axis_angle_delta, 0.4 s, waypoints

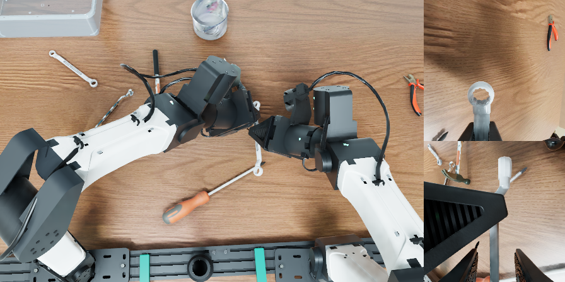R 257 -117 119, 39 66 -64, 2 -70 -71, 29. L 296 -110 121, 25 -68 -69, 3 -70 71, 10. Camera -19 -32 841, 34 1 -94, -1 -100 -2

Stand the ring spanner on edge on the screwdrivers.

right position: 0.1 0.1 0.0; rotation: -0.62 0.69 0.37 0.1; gripper: 2.5
left position: 0.0 0.0 0.0; rotation: 0.42 0.04 -0.91 0.8; gripper: 0.0
